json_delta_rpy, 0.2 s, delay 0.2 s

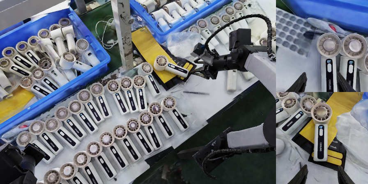R 319 -396 108, 57 37 -74, 55 -83 1, 53. L 399 325 84, 59 19 -79, 30 -95 0, 54. Camera 150 1 761, 30 -20 -93, -56 -83 -1

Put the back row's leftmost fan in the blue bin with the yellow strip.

{"right": {"position": {"x": 0.4, "y": 0.1, "z": 0.2}, "rotation": {"roll": -0.1, "pitch": 0.3, "yaw": -0.3}, "grip": 0.56}, "left": {"grip": 0.57}}
